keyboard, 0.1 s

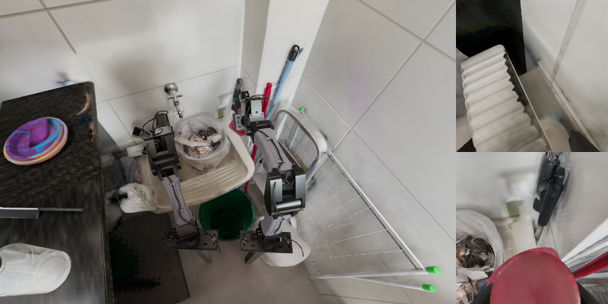R 67 701 622, -18 62 77, 97 0 23, 62. L -415 890 591, -78 62 6, 9 1 100, 71. Camera 939, 0 85 53, 100 0 0

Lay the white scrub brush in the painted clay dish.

R> x41 L> x10
